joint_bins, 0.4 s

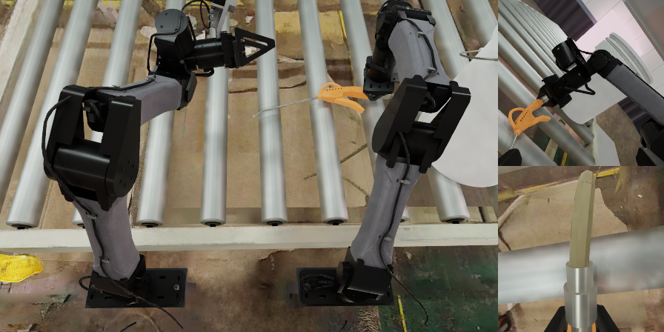R joints -11 140 129 -73 14 89, 485 -357 52, 5 -24 -97, -98 17 -10, 24. L joints -14 119 77 50 66 -57, 459 -44 239, 16 -99 3, -64 -8 76, 92. Camera -4 2 698, 39 -2 -92, -1 -100 2

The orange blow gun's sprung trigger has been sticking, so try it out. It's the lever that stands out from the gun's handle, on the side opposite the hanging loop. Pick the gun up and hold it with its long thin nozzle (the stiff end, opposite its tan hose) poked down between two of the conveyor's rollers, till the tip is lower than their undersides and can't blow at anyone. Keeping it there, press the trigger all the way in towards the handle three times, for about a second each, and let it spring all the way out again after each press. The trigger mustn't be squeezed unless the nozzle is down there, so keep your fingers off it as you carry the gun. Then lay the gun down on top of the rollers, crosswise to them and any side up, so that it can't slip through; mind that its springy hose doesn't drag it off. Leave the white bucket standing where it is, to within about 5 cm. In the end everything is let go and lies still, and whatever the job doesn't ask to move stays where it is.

127 128 120 136 127 127 0 128 128 128 128 128 128 255
